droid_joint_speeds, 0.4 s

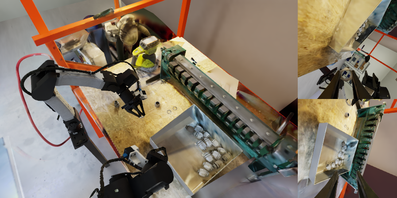R joints -6 52 53 -43 -29 -115, 273 -178 253, 71 41 -58, 48 32 81, 39. L joints -8 87 54 -26 51 -62, 316 50 155, 21 -82 -53, 51 -37 77, 26. Camera 137 -301 875, 30 47 -83, 85 -52 1

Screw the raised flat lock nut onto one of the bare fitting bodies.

[0.18, -0.03, -0.56, 0.94, -0.38, 0.01, 0.60, -0.12, -0.11, -0.18, 0.46, 0.29, -0.63, 1.00]
